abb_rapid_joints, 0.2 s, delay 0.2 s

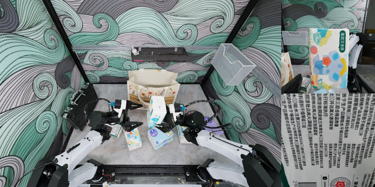R joints 33 76 32 65 -54 20, 204 -8 317, 1 98 22, 100 -1 -2, 81. L joints -21 68 33 64 65 -28, 204 60 342, 0 -98 21, -100 0 2, 93. Camera -58 59 802, 65 0 -76, 0 -100 0
T_ROB_R: MoveAbsJ [33.3,75.9,32.3,65.2,-54.2,19.8], vmax, fine, tool0;
T_ROB_R: g_MoveTo 80.7;
T_ROB_L: MoveAbsJ [-20.7,67.6,32.9,63.7,65.1,-27.5], vmax, fine, tool0;
T_ROB_L: g_MoveTo 92.6;

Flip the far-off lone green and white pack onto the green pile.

T_ROB_R: MoveAbsJ [33.3,75.8,32.3,65.2,-54.1,19.8], vmax, fine, tool0;
T_ROB_R: g_MoveTo 39.9;
T_ROB_L: MoveAbsJ [-27.5,68.5,38.9,53.3,59.3,-21.4], vmax, fine, tool0;
T_ROB_L: g_MoveTo 93.8;
